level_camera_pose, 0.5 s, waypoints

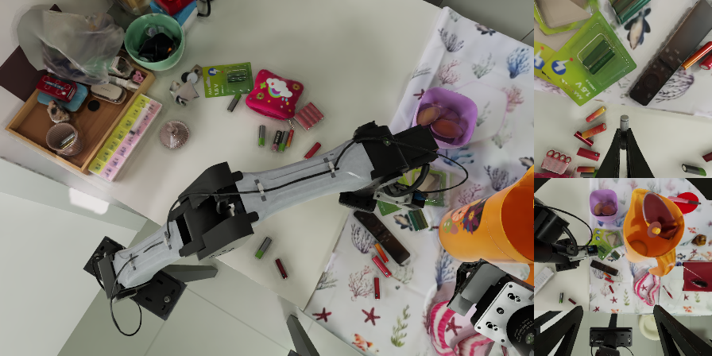R 292 455 -26, 21 89 40, 88 1 -48, 92. L 185 700 154, 13 99 -2, -32 2 -95, 9. Camera 758, 0 97 26, 100 0 0
R573614244521589540588501452092 L546675288513599498468502405009

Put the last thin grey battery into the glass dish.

L495663300511599507505506400000
